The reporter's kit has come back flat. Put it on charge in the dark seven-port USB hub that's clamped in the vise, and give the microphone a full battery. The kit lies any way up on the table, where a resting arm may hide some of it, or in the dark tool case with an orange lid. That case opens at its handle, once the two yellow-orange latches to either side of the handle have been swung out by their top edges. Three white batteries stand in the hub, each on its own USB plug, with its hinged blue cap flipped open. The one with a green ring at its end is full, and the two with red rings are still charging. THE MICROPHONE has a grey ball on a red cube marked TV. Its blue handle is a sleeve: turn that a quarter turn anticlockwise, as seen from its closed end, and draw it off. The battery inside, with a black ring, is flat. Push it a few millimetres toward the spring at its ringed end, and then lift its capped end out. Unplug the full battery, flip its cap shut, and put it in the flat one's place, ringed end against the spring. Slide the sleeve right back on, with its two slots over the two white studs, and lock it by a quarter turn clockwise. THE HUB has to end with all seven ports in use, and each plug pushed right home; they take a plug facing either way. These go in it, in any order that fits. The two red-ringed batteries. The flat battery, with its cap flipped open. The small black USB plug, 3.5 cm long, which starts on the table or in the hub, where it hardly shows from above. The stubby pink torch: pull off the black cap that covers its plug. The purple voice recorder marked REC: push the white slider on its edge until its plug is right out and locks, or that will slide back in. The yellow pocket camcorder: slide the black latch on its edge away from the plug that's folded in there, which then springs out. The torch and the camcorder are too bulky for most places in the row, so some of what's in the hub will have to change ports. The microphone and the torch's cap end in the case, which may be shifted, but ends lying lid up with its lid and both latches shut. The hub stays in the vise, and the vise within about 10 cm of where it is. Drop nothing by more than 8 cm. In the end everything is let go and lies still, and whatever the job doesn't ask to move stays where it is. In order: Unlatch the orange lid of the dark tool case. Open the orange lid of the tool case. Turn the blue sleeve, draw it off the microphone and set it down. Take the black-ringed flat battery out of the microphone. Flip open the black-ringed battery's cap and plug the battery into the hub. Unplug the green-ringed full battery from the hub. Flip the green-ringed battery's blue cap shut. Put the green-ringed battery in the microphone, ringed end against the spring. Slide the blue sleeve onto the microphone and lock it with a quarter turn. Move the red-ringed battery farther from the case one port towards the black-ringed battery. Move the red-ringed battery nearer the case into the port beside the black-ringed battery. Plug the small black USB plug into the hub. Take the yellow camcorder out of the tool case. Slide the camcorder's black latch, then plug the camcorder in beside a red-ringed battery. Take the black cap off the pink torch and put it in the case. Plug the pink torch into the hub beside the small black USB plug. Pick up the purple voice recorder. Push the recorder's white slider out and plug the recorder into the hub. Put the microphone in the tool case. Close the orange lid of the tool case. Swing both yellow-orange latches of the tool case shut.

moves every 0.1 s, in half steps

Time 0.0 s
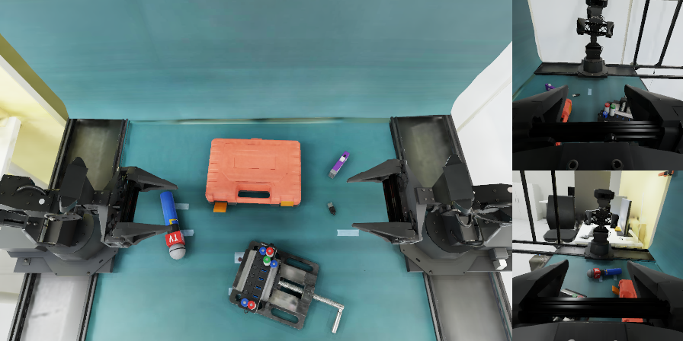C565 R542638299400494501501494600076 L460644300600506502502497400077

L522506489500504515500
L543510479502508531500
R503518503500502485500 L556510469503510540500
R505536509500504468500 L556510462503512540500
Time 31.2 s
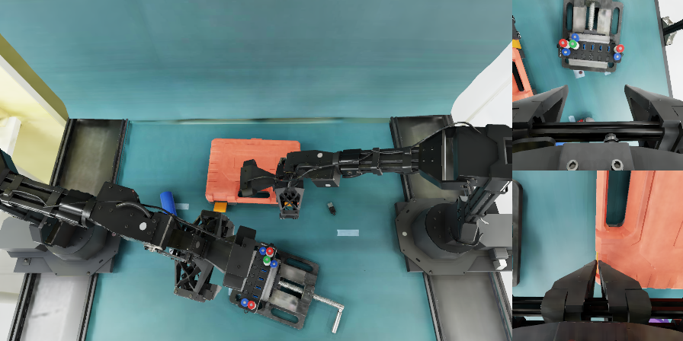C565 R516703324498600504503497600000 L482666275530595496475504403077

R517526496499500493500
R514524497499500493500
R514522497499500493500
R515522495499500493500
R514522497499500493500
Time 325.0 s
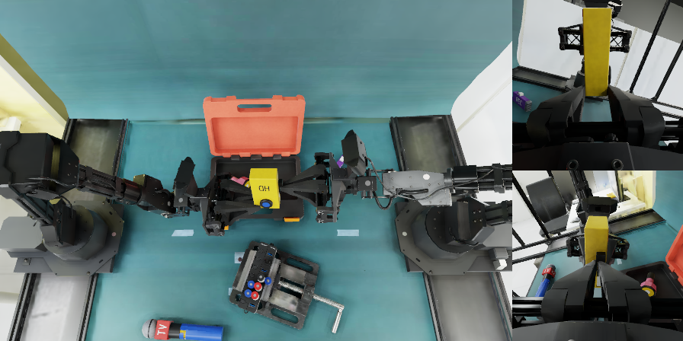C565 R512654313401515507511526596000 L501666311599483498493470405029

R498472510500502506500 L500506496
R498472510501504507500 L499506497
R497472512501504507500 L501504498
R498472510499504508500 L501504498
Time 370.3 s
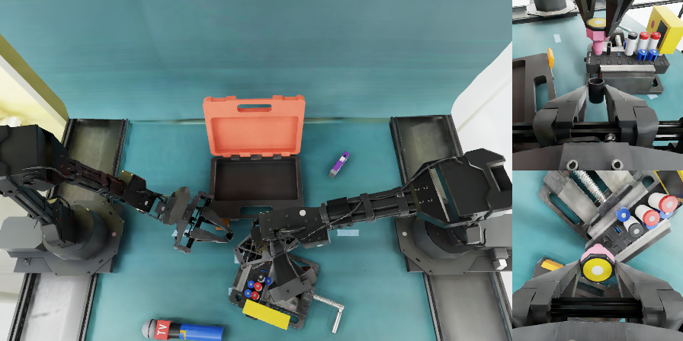C565 R505689289500600499410499457047 L481699298590533471469502405021

R498498499499500502511
hold
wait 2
R502468501
R500438500
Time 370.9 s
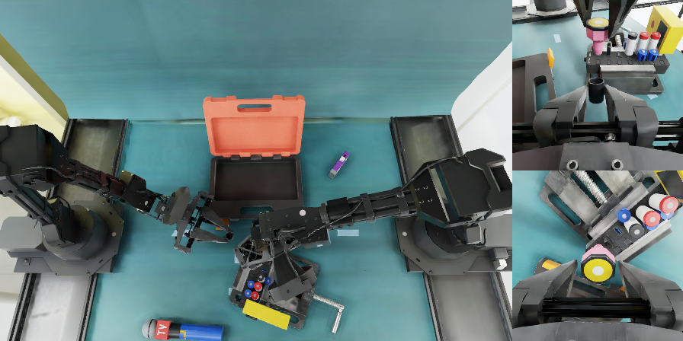C565 R505688289501600499410501457053 L481699298590533471469502405021

R496434500
R498442521506512502500
R506452543513524501500
R515466564518534499500
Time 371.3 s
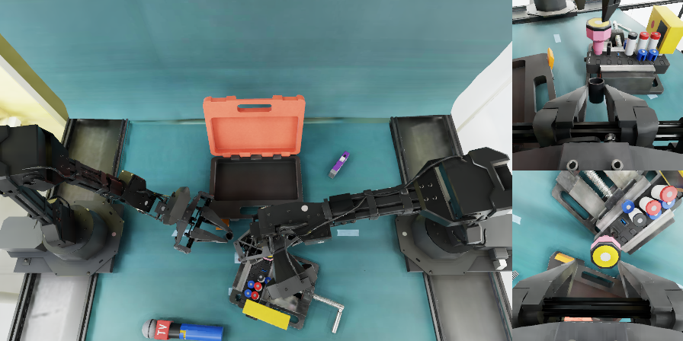C565 R507682292505600504407506465053 L481699298590533471469502405021

R519478577522538500500
R521488571522536500500 L519504523507492505490
R525494560520530499500 L542506545514486508490
R526496554518528499500 L560502561519482507490
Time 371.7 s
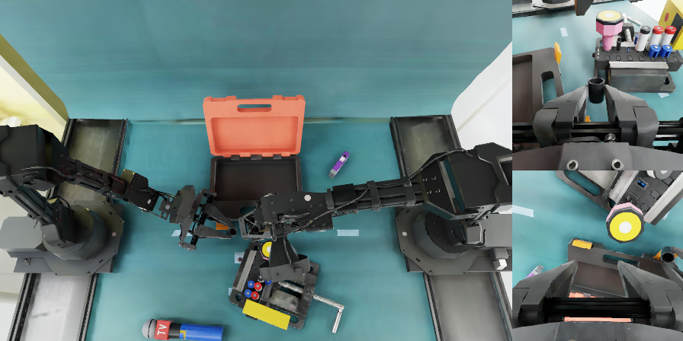C565 R511682302508599514402510485053 L484701302589539477474505404021

R515494538513518501500 L548494547514486503490
R518496540513518501500 L547494549513486505490
R521500543516522502500 L553494556515484506490
R525500549518526503500 L561492568518482509490
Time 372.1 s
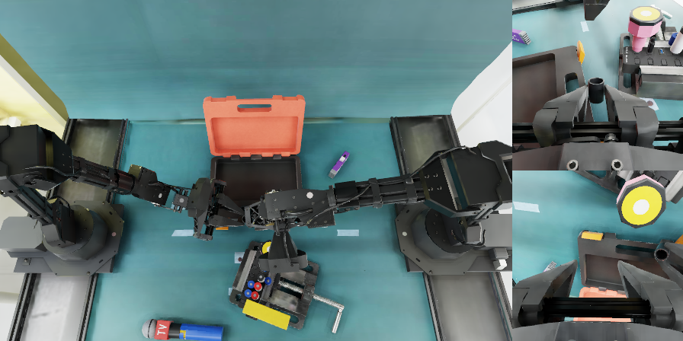C565 R514684308512597521401512498053 L492702311589545489482511402021

R518496540512518503500 L547490549513486505490
R520498541514518503500 L546490553512484507490
R523502546516522502500 L551488561511480509490
R529508551519524501500 L560486572513478512490
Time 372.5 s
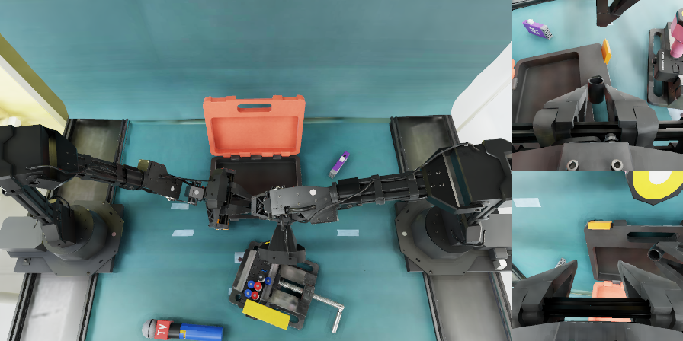C565 R518686314515595527401513511053 L499702321586552502492517402021

R520502541514518502500 L544486550510486506490
R524504542516518504500 L544484552508484507490
R533508548518522503500 L550480563508480512490
R537512554521524502500 L552480569507478514490
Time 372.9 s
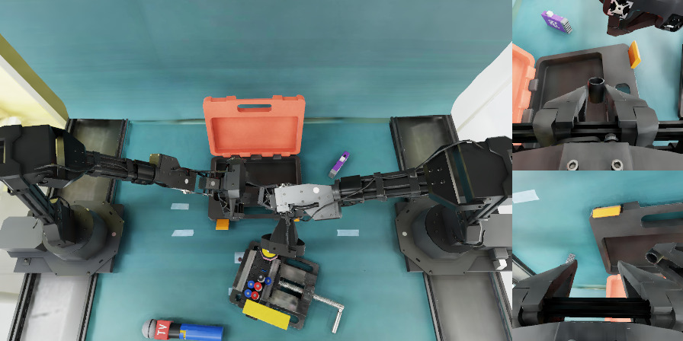C565 R523689320519592534404511524053 L505703330580559513500521402021

R543514560523526503500 L551478570505476515490
R548518563525526503500 L549476571504474517490
R544516557523522503500 L543474565503474514490
R549520554521520502500 L538474556499476513490
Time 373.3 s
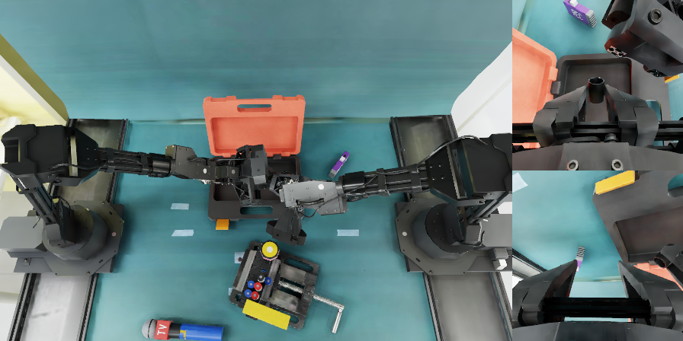C565 R531693329525587542408507539053 L511703341569568524511523403021

R554522554521522502500 L535474551497478514490
R557524557521522502500 L536472549497478514490
R538514544514514502500 L527472535497484507490
R543516539513514501500 L523472529496486509490
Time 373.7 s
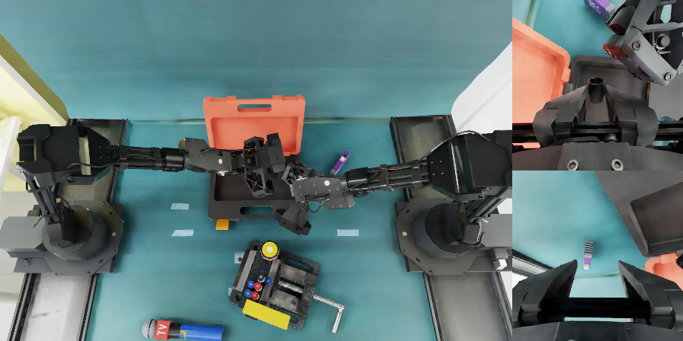C565 R539698336530583547413503550053 L515703347559575529519522404021

R551520540514516502500 L524472527494484510490
R561530546517518500500 L525470529490482513490
R547520538513512499500 L521470523494488509490
R525508523509506499500 L520472519490486513490
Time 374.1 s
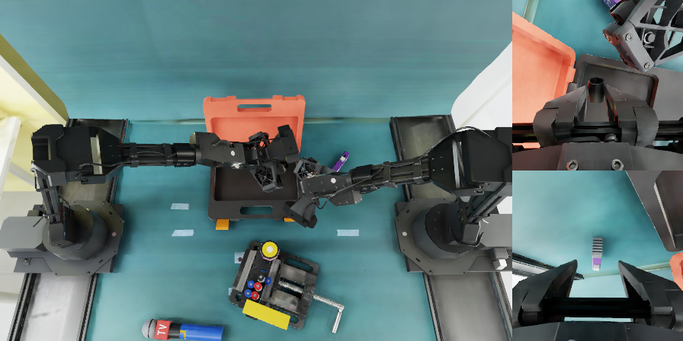C565 R548703342534580550418499557053 L516703350548583529526518405021

R508500512 L521472517485484520490
R503500508 L519474506477484525490
R501498507 L515472495474486526490
R502500505 L509474482472490527490
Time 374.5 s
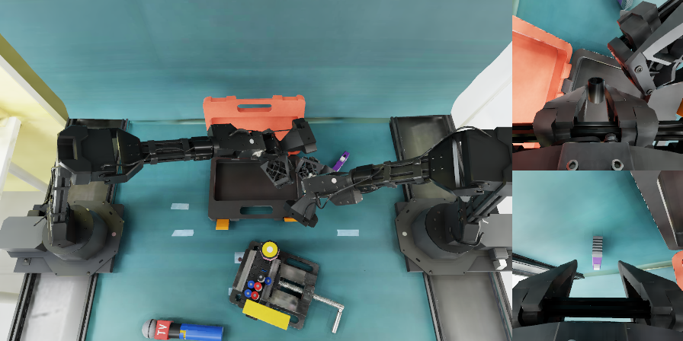C565 R548703342534579550418498558053 L517704348529594520532510406021

R502500505 L507474473470494527490
L500476468471498523490
L502476464474502517490
L506476464478504513490
